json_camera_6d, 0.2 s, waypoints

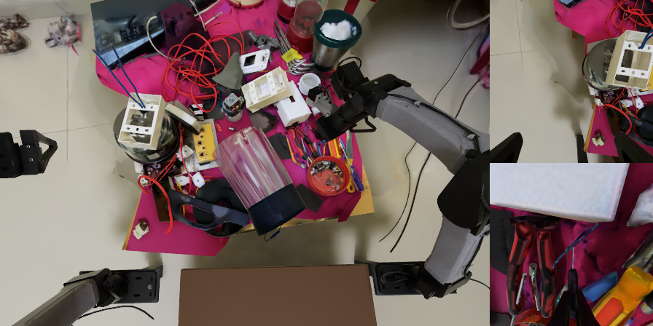R 222 -85 747, -26 26 93, 82 -44 36, 7. L -388 -28 439, -5 -23 97, 100 -4 4, 92. Camera 730, 1 -29 -96
{"right": {"position": [0.222, -0.085, 0.747], "rotation": [-0.507, -0.856, 0.102, 0.822, -0.444, 0.357], "gripper": 0.007}, "left": {"position": [-0.388, -0.028, 0.439], "rotation": [-0.027, -0.972, -0.232, 0.998, -0.038, 0.043], "gripper": 0.092}}

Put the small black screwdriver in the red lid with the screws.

{"right": {"position": [0.233, -0.082, 0.695], "rotation": [-0.502, -0.865, 0.015, 0.816, -0.468, 0.340], "gripper": 0.004}, "left": {"position": [-0.388, -0.028, 0.439], "rotation": [-0.027, -0.972, -0.233, 0.998, -0.038, 0.042], "gripper": 0.092}}
